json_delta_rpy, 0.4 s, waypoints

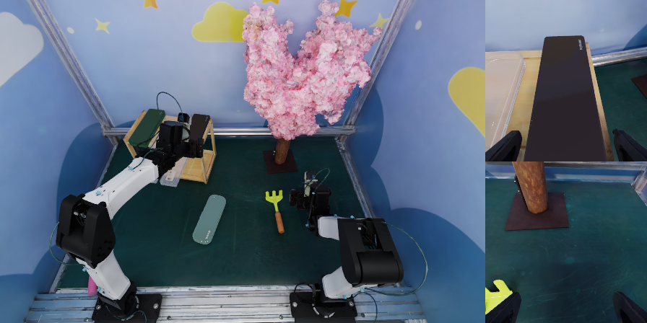R 380 -307 75, 84 -5 -54, -2 -100 5, 92. L 499 138 242, 84 -16 -52, -19 -98 -1, 91. Camera -127 -46 885, 63 -1 -77, -1 -100 1

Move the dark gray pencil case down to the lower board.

{"right": {"position": {"x": 0.1, "y": 0.1, "z": 0.2}}, "left": {"position": {"x": -0.1, "y": 3.9, "z": 1.9}, "rotation": {"roll": -0.5, "pitch": -0.6, "yaw": 0.9}, "grip": 1.00}}
